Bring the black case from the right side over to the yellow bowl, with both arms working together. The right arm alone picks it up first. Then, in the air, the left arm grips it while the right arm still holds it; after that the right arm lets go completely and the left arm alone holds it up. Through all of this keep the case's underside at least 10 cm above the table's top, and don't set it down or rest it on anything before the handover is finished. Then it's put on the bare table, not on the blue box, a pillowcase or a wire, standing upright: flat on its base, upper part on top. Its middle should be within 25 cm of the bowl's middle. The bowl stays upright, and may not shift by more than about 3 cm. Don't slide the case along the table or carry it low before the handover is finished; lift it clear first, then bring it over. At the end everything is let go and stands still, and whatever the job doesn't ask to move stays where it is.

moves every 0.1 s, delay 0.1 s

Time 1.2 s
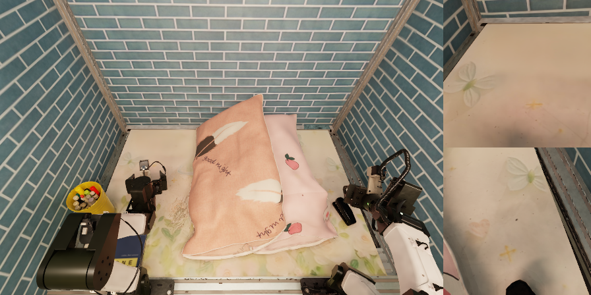C550 R621665337518565574596504473081 L426672359470534589595516525096

R501494486495492500500
R499493490497492500500
R497494494498493499500
R498496495498494500500
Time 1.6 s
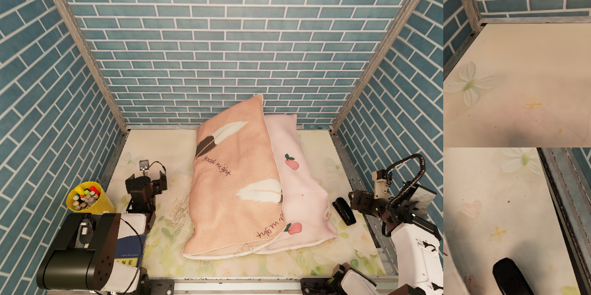C550 R624665332515569571597503477081 L426672359470534589595516525096

R499495495498495500500
R502494495499496500500
R502494495499496500500
R501494495499496500500
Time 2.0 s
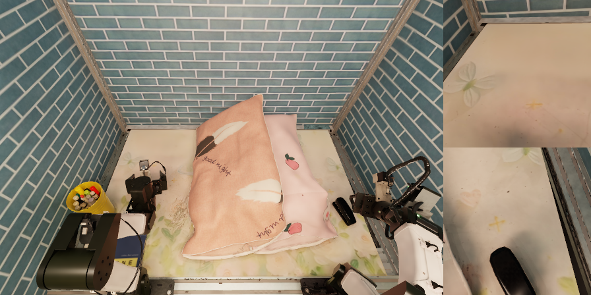C550 R624666329513571569598502479081 L426672359470534589595516525096

R500493498500496500500
R499492500500496500500
R498492502501497500500
R498492502501497500500
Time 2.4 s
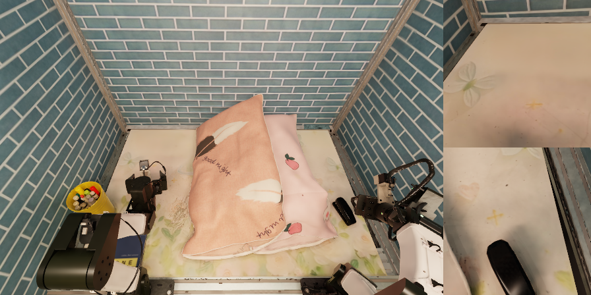C550 R625666328512573568598502480081 L426672359470534589595516525096

R498492502
R499492502
R499492503
R499492503
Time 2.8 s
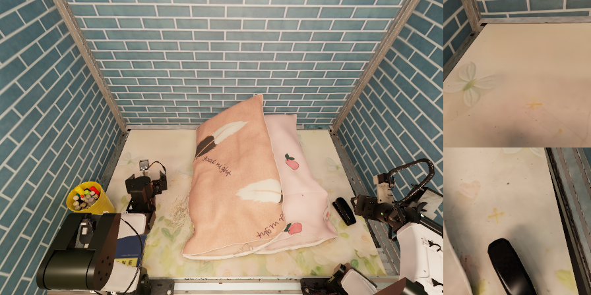C550 R624666328511573567598502481081 L426672359470534589595516525096

R499492503
R499491503
R499491503
R499491503
R499491503
R499491503
R500493502
R499497501
hold
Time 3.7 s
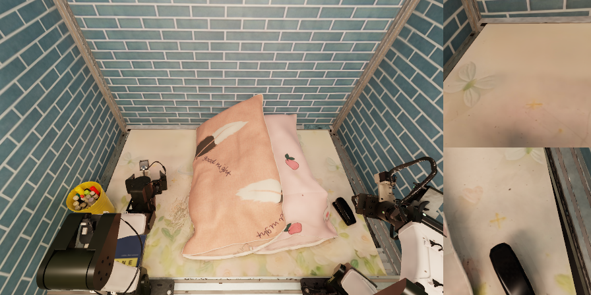C550 R624664329511572569598502482081 L426672359470534589595516525096

hold
hold
R501503497500498500500
R502506494500496500500
R504514486499490500500
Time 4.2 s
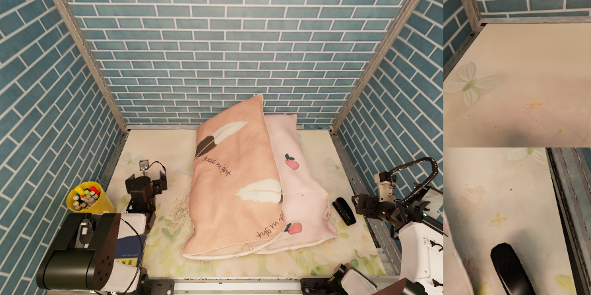C550 R625664328510572569599502483081 L426672359470534589595516525096

R502520482498485500500
R499521483498484501500
R493520486498483501500
R491518488499484501500
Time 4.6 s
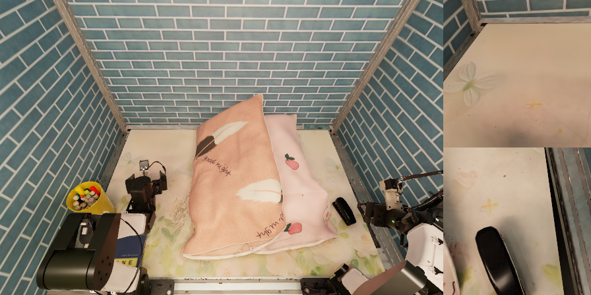C550 R629668323505573569600502491081 L426672359470534589595516525096

R492517488499486501500
R492515489499488502500
R491514491499489502500
R491511493499491502500
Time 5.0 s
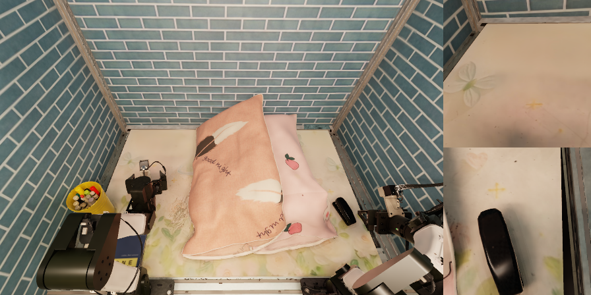C550 R629671320498573568600501502081 L426672359470534589595516525096

R492510493499492502500
R494509492499492502500
R495509492500493503500
R494506495500494502500
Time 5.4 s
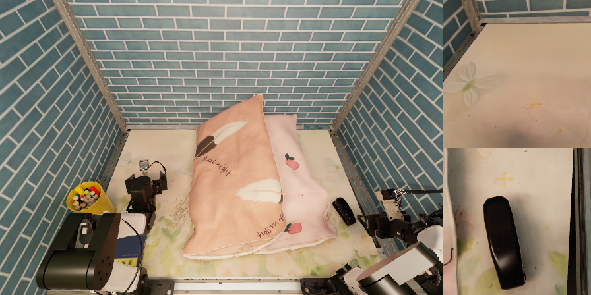C550 R628674318493574567600501509081 L426672359470534589595516525096

R494502498501496502500
R493500500501497502500
R494500500
R494501499
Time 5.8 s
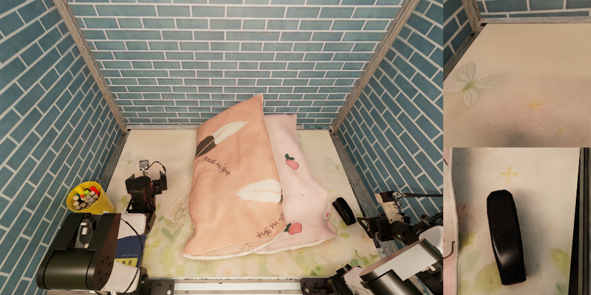C550 R628675317491574567599501513081 L426672359470534589595516525096

R495501499
R495501499
R495501499
R495501499500500503500
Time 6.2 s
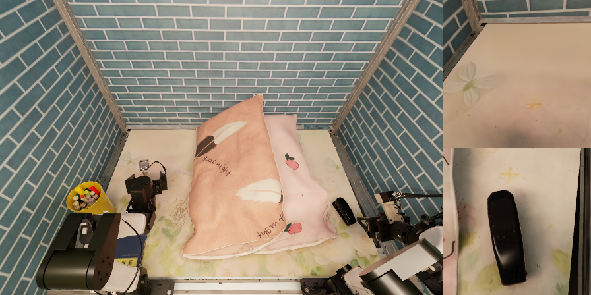C550 R628675317491574567599501513081 L426672359470534589595516525096

R495501499500500503500
R496501499
R496501499
R496501499
R496501499
R496501499
R496501499
R497501500
R497501500
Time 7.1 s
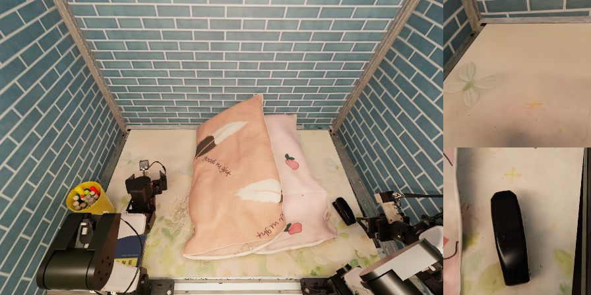C550 R627675317490573567599502513081 L426672359470534589595516525096

R498501500
hold
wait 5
R499507503501498501486
R499512506502496501486
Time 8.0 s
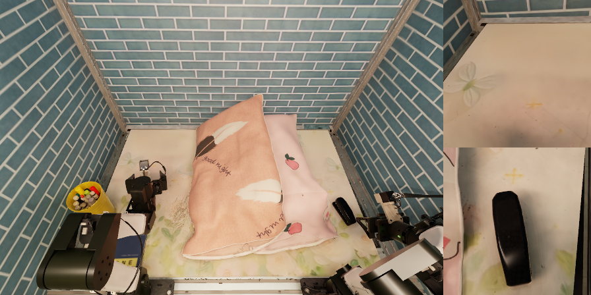C550 R627675317489573567599502514078 L426672359470534589595516525096

R499524512504493501492
R499532517506490501500
R498534520506490499500
R499530521506492497500
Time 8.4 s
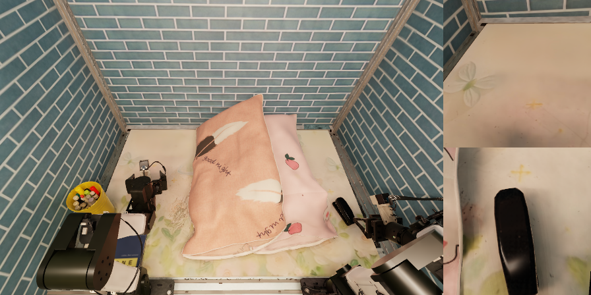C550 R626683320482571568598508518067 L426672359470534589595516525096

R502518517505495494500
R503514515505497495500
R503513513503499496500
R500516511502499498500
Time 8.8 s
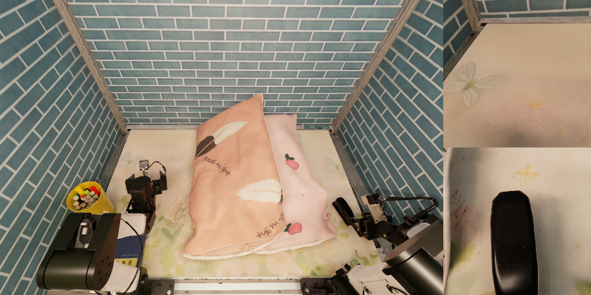C550 R626689324480569569597505524067 L426672359470534589595516525096

R499515510
R500513508
R501510507
R500510506
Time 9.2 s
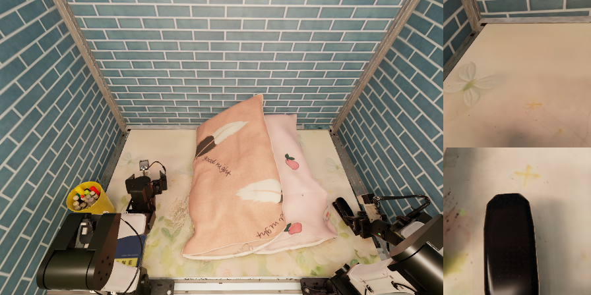C550 R625693327479568570597504525067 L426672359470534589595516525096

R500511505
R498512505
R499510503
R500508502
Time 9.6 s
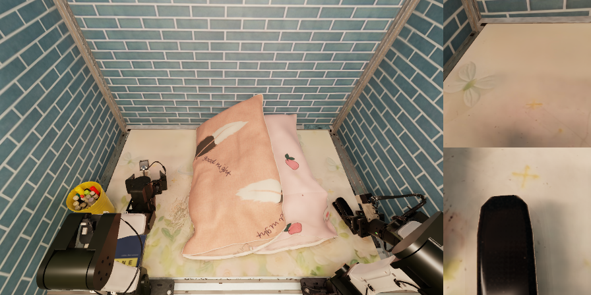C550 R625695328479568570597504525067 L426672359470534589595516525096

R500506501
R500505500
R499505500
R498505500
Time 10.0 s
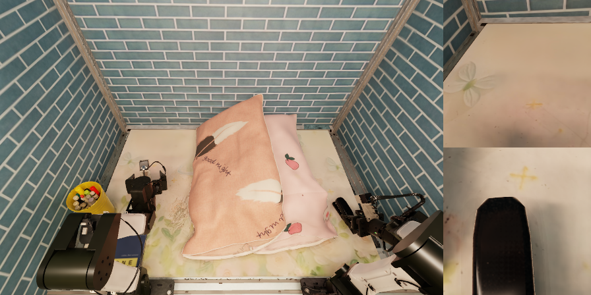C550 R625695329480568571597503525067 L426672359470534589595516525096

R499505500
R499505499
R499505499
R499505499
R499505499
R499505499
R499506499
R499505499
R499504499
R500503499
R500503499
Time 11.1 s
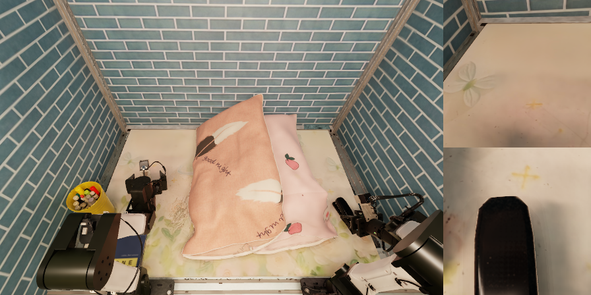C550 R625696329479568571597504525067 L426672359470534589595516525096

R500503499
R500503499
R500503499
R501503499
R500503499
R501502499
R500502499
R500502499
R500502499
R500502499499501499460
R501502500499501499460
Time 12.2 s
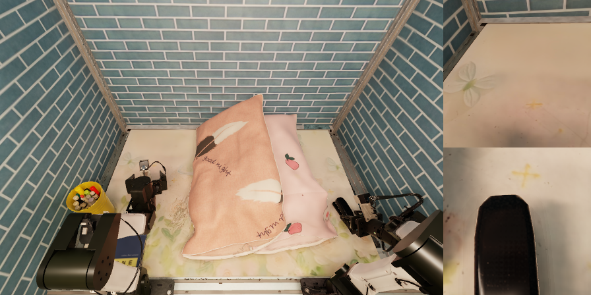C550 R625696329480568571597503525057 L426672359470534589595516525096

R501501500499501499460
R502501500499500499468
R502501500499500499469
R502501500499500499469
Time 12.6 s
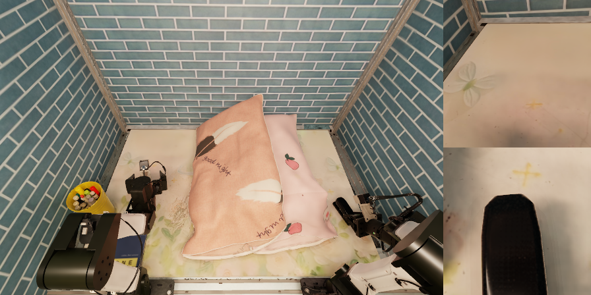C550 R625697329480568570597504524033 L426672359470534589595516525096

R500494500 L501493497
R499486501 L502487494
R496467502 L505468486
R494447504 L507453480
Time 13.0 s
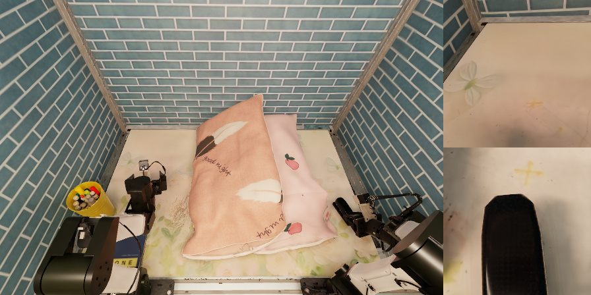C550 R624696328479569569597505524033 L426670358471534589595516525096

R495430508502500498490 L511444474499502500500
R493424508503499499490 L512443472497503501500
R489425505503495501490 L517452472494508502500
R485428502502491502490 L521461472491513504500
